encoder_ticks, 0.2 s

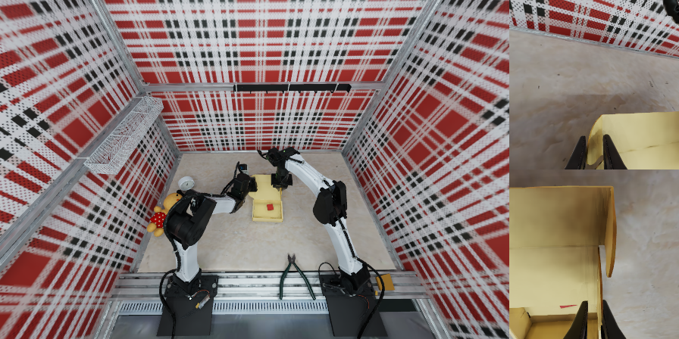R joints 30 139 133 -86 1 34, 400 -77 89, -1 -3 -100, -7 -100 3, 14. L joints -29 112 56 31 -7 -24, 466 69 86, 84 -32 -43, -20 -93 31, 18. Camera -54 54 799, 64 0 -77, 0 -100 -1
2392,3631,3565,1069,2063,2432,14,1714,3326,2685,2397,1965,1775,18

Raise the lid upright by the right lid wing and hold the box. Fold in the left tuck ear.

2387,3646,3581,1055,2064,2422,0,1663,3331,2741,2307,1835,1811,14
